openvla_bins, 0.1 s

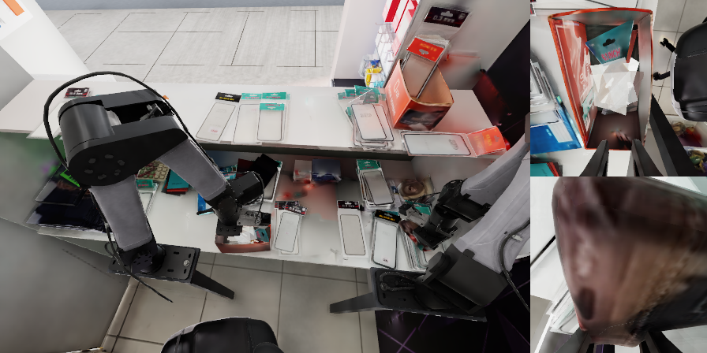R 527 216 731, 23 66 71, 86 -48 17, 36. L -94 158 698, 5 53 84, -4 85 -53, 23. Camera 474, -6 -53 -84

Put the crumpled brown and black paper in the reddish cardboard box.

128 128 128 128 128 128 72 128 128 128 128 128 128 68
